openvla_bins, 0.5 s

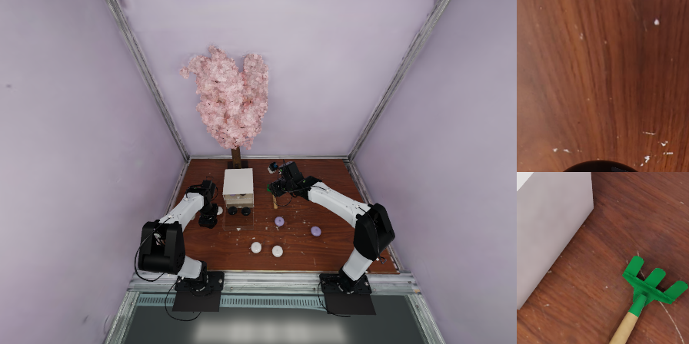R 83 67 858, -39 6 92, 81 -45 37, 54. L -227 242 846, 0 64 77, 4 -77 64, 50. Camera 876, -1 -64 -77

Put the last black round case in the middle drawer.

128 128 128 128 128 128 155 166 89 104 126 172 152 117
